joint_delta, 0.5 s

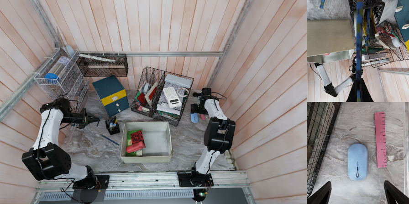R joints -12 106 85 -49 -1 -5, 420 -392 105, 34 -5 -94, -11 -99 1, 84. L joints 20 85 82 -86 53 -75, 281 264 242, 26 -74 -61, 96 17 20, 6. Camera -120 -55 886, 63 -1 -77, -2 -100 0

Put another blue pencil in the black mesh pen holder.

R500500500500500500501 L510623521485727546494
